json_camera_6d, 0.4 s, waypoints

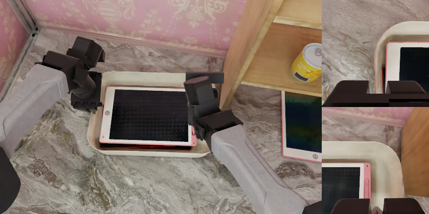R 115 24 785, 8 -27 96, 100 1 -8, 0. L -197 13 777, 0 19 98, 100 4 0, 3. Camera 775, 1 -42 -91
{"right": {"position": [0.115, 0.024, 0.785], "rotation": [-0.010, -0.964, -0.266, 0.996, 0.013, -0.083], "gripper": 0.000}, "left": {"position": [-0.197, 0.013, 0.777], "rotation": [0.035, -0.981, 0.193, 0.999, 0.035, -0.005], "gripper": 0.003}}

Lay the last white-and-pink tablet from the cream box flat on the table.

{"right": {"position": [0.117, 0.040, 0.795], "rotation": [-0.043, -0.974, -0.222, 0.994, -0.020, -0.104], "gripper": 0.000}, "left": {"position": [-0.198, 0.013, 0.777], "rotation": [0.036, -0.980, 0.194, 0.999, 0.036, -0.005], "gripper": 0.000}}
